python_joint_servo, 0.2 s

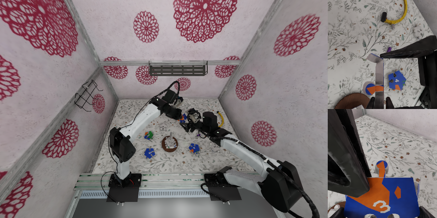R joints 24 71 45 -1 -21 -5, 326 -87 209, 60 67 -43, 72 -69 -8, 80. L joints -39 111 112 -57 25 -11, 332 -53 244, 14 -64 -76, -61 -66 44, 13. Camera -56 59 799, 64 0 -77, 0 -100 0
right.servo_j([0.417, 1.247, 0.788, -0.017, -0.371, -0.089])
right.gripper.move(0.080)
left.servo_j([-0.674, 1.941, 1.947, -0.996, 0.435, -0.193])
left.gripper.move(0.013)

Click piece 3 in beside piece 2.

right.gripper.move(0.039)
left.servo_j([-0.674, 1.943, 1.954, -1.006, 0.429, -0.190])
left.gripper.move(0.000)
